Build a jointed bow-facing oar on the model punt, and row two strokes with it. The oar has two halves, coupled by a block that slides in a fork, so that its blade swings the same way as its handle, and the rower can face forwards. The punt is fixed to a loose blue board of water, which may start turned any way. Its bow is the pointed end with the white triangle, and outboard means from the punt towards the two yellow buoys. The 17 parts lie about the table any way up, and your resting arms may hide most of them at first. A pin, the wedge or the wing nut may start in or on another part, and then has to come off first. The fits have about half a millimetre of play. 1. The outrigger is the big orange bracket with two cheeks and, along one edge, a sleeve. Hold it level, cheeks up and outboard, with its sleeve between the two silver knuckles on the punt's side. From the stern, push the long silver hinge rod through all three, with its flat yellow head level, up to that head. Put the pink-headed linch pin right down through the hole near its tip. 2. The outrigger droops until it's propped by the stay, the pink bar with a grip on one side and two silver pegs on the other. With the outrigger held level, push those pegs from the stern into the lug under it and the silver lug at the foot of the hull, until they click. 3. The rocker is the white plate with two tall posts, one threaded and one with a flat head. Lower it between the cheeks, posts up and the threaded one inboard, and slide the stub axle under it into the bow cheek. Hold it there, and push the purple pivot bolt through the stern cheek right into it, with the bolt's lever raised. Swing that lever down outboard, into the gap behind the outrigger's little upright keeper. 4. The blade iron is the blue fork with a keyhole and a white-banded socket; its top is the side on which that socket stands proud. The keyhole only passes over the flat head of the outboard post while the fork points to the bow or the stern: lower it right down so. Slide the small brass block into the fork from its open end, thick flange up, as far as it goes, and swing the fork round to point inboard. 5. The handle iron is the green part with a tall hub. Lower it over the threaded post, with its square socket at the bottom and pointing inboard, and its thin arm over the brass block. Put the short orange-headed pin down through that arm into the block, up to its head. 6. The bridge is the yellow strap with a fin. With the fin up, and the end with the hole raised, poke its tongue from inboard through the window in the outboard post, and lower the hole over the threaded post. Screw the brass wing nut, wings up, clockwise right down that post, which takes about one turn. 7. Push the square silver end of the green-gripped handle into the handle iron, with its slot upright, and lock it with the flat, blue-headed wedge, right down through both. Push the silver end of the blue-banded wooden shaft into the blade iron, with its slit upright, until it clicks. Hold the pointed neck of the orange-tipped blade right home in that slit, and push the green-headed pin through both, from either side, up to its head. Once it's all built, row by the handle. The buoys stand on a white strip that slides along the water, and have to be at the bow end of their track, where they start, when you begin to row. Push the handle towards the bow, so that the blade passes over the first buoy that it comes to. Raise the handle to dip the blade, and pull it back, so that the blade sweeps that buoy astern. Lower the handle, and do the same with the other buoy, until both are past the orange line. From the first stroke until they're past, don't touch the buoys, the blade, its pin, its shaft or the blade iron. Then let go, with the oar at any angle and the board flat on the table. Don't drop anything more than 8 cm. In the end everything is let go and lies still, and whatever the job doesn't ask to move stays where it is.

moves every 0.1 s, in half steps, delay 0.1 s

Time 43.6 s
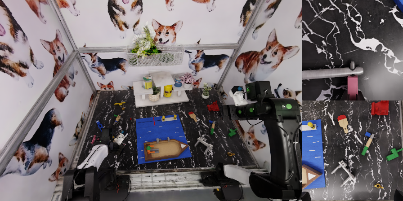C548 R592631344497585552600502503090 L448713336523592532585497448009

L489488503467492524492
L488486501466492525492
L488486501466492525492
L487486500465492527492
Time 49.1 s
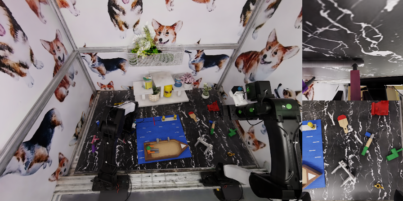C548 R592631344497585552600502503090 L450706344469577444588500452023

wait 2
L504504502
L508508506
L508508506
L504506505502500501477
L502502501502498501477
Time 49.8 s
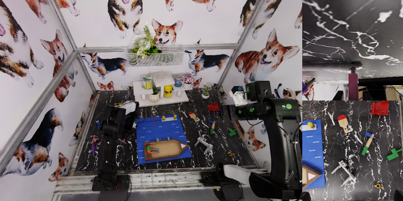C548 R592631344497585552600502503090 L451706345469577444587499451009

L502500501502498501492
L500500500502498501492
L500500500502498501492
hold
hold
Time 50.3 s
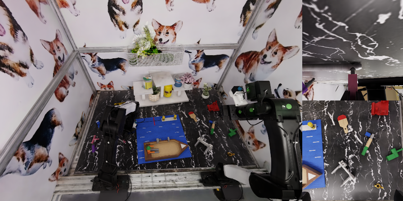C548 R592631344497585552600502503090 L451706345469577444588500452009

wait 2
L500488500
L500476500
L500464500
L499452502
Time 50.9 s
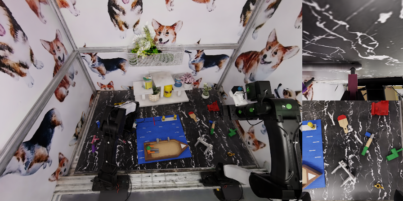C548 R592631344497585552600502503090 L451706345469577443588500452009

L498458499
L497464496
L497470494
L497474494
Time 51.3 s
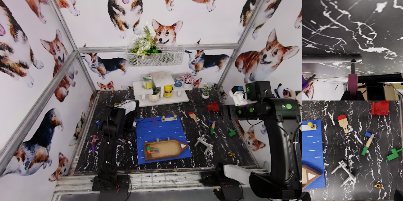C548 R592631344497585552600502503090 L452704345469577444588500452009

L497476494
L497476496
L498476495
L497482494
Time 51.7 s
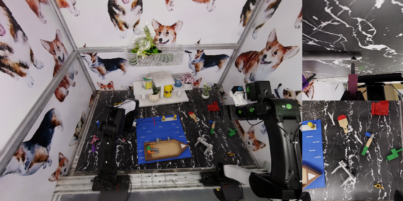C548 R592631344497585552600502503090 L452702346470578446588501452009

L496486491495500502492
L495490488492500503492
L497492489492500503492
L496492487492500503492
